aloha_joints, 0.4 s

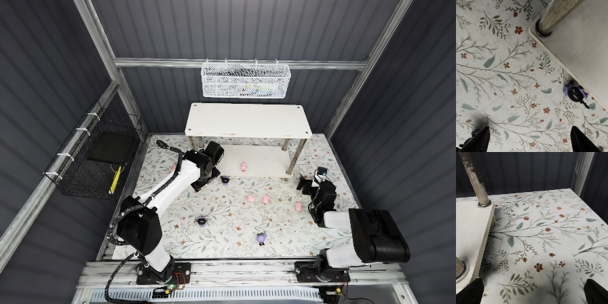R joints -2 85 16 50 6 2, 371 -340 96, 94 -15 -31, -16 -99 0, 94. L joints -32 95 84 -64 -14 -69, 325 160 159, 33 8 -94, 62 -77 15, 75. Camera -118 70 885, 64 -1 -77, -1 -100 1
[-0.550, 1.652, 1.463, -1.124, -0.239, -1.209, 0.80, -0.044, 1.483, 0.286, 0.879, 0.111, 0.027, 1.00]

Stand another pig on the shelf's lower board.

[-0.342, 1.524, 1.391, -1.180, -0.070, -1.148, 0.81, -0.044, 1.483, 0.286, 0.879, 0.111, 0.027, 1.00]
